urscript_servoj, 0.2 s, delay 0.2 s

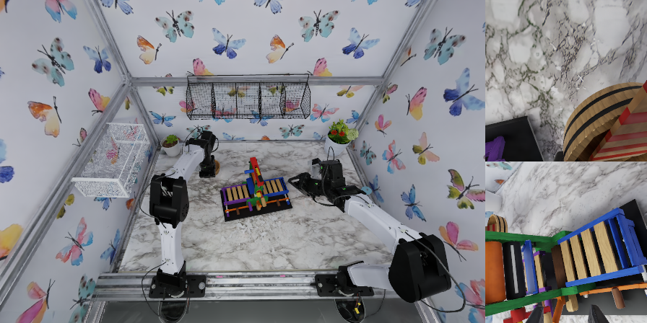R joints 14 77 51 -15 -25 44, 344 -144 173, 56 58 -59, -6 -68 -73, 32. L joints -12 120 105 -64 0 -106, 440 216 103, 19 -3 -98, 98 6 19, 4. Camera -117 68 881, 63 0 -78, -1 -100 0
servoj([0.2411, 1.3376, 0.8841, -0.2655, -0.4341, 0.7666]) # right
rq_move(169) # right
servoj([-0.2107, 2.0916, 1.8312, -1.1149, 0.0010, -1.8433]) # left
rq_move(243) # left

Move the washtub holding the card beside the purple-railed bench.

servoj([-0.3362, 1.9791, 1.6914, -1.0938, 0.0260, -1.8086]) # left
rq_move(255) # left
